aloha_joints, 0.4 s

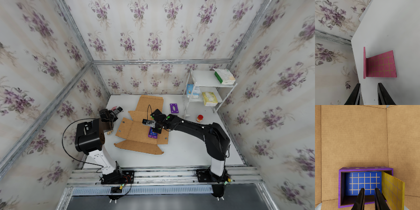R joints 51 114 87 -33 -3 -29, 302 81 90, 28 42 -86, 95 -21 21, 16. L joints 19 111 48 35 5 64, 472 449 61, 87 20 -46, -29 -55 -78, 26. Camera -56 59 788, 64 -1 -77, -2 -100 1
[0.328, 1.930, 0.843, 0.606, 0.096, 1.122, 0.28, 0.883, 1.982, 1.515, -0.582, -0.051, -0.513, 0.18]

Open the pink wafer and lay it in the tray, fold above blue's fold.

[0.318, 2.055, 0.973, 0.626, 0.083, 1.107, 0.28, 0.883, 1.978, 1.512, -0.580, -0.050, -0.512, 0.18]
